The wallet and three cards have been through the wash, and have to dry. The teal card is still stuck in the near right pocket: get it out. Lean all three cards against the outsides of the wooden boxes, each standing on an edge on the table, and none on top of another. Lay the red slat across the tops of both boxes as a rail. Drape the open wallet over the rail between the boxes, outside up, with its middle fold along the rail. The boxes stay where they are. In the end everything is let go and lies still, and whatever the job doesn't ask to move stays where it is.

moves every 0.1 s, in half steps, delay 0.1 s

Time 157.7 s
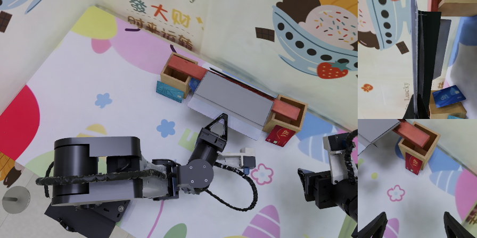C572 R577662274492582557599499516077 L529668308547505588498600496003

L505502507500500500508
L504504505500498500514
L502502506499498498507
L500502506499496496516
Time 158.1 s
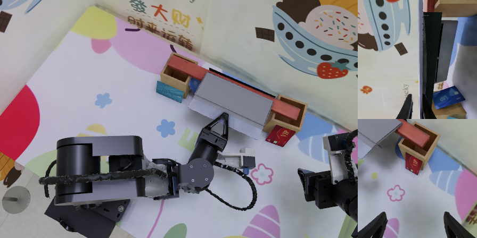C572 R577662274492582557599499516077 L530669308548506588496600496021

L500500506501496496511
L500502506501496496516
L500502506501496496511
L499498504501496496511
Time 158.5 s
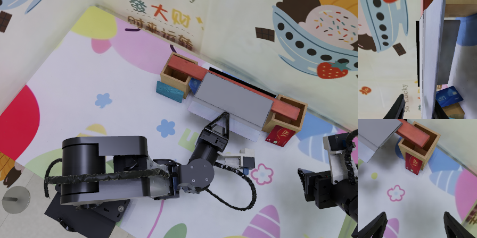C572 R577662274492582557599499516077 L530671308548506588495600496039

L498496505500496494505
L496494499500496494500
L494496494
L486498479
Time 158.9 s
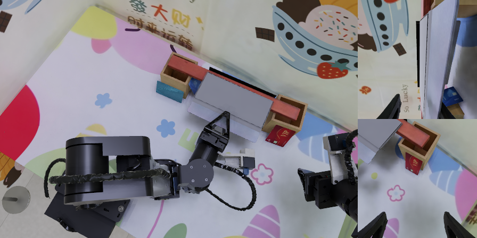C572 R577662274492582557599499516077 L530670308548505588497600496044

L479500471
L474498462
L473492465499494496500
L470482464497490492500
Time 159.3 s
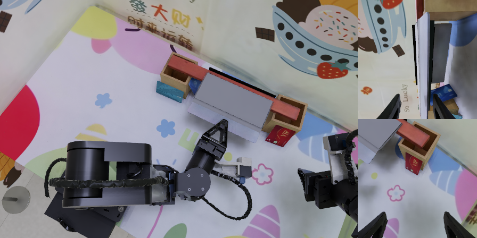C572 R577662274492582557599499516077 L528672301550506586493600497044

L468472462495490491500
L463464456483486500500
L458462453471484508500
L454460448462482518500
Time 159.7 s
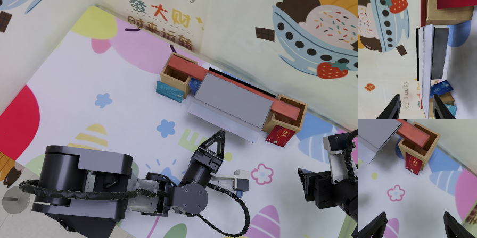C572 R577662274492582557599499516077 L525666293551509586498600491044

L449470444457480530500
L444492456466482535500
L440492468474484530500
L438482481482484521500
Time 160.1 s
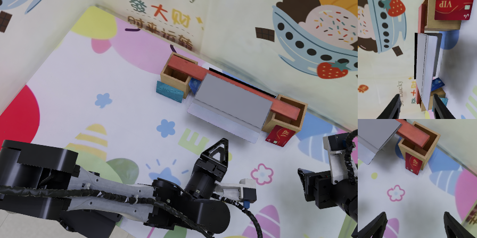C572 R577662274492582557599499516077 L526664286547526584490596475044

L443480494490484514500
L451488504498488511500
L463496509501490508500
L477490506503492503500
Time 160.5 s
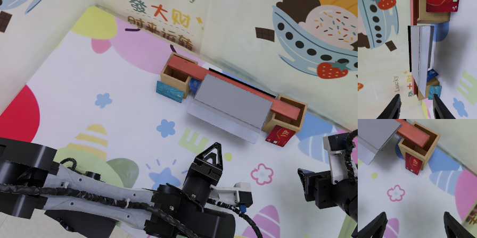C572 R577662274492582557599499516077 L520665285542533585485595471044

L485482505502494499500
L491480503503496497500
L495478504502496495500
L497480503502496495500
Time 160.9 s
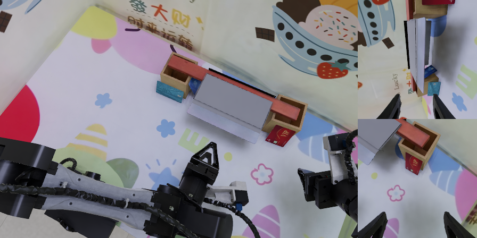C572 R577662274492582557599499516077 L519664286541533585485594471044

L499486503
L499492503
hold
hold
